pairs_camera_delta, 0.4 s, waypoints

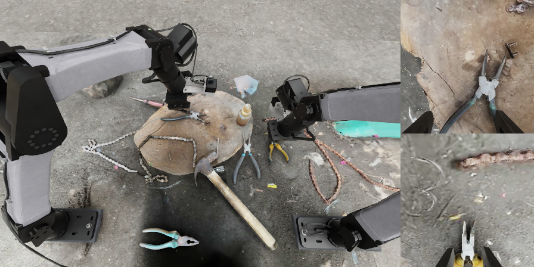R 264 12 642, -2 30 95, 99 -10 5, 31. L -40 -105 602, 30 36 89, -9 93 -35, 68. Camera 808, 0 -40 -92

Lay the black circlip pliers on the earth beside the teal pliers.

R: position x=+2 y=-16 z=-49 rotation rx=+6.9 ry=-2.0 rz=+0.9 grip=+1 | L: position x=-13 y=+15 z=-6 rotation rx=-0.3 ry=+3.5 rz=+10.2 grip=+1
